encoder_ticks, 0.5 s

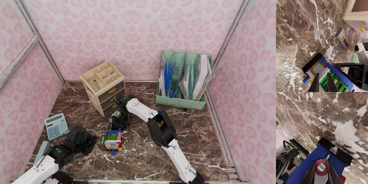R joints 42 141 121 -70 -42 25, 282 95 69, -45 50 -74, 12 -79 -61, 25. L joints -26 48 25 -26 0 -90, 221 191 102, 57 -29 -77, 69 -34 64, 15. Camera -103 -57 912, 63 2 -77, 1 -100 -1
2527,3655,3423,1251,1570,2331,25,1749,2598,2328,1754,2051,1021,15

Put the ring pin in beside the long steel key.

2526,3673,3432,1243,1583,2323,12,1749,2598,2328,1754,2051,1021,15
